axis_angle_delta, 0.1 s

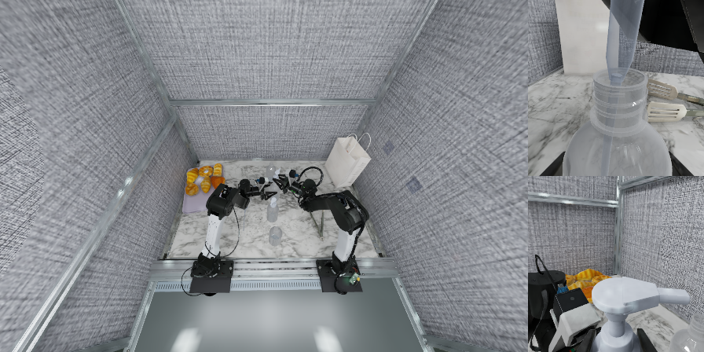R 407 -15 225, 49 86 13, 86 -50 4, 29. L 408 -9 114, 18 -98 -1, -98 -18 1, 64. Camera -120 56 905, 62 -1 -79, -1 -100 0

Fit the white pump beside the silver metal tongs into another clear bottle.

right position: -0.3 -0.4 -1.6; rotation: 0.68 -0.54 -0.50 0.3; gripper: 1.8
left position: -0.2 0.0 -0.2; rotation: 0.38 0.24 -0.89 0.6; gripper: 5.9
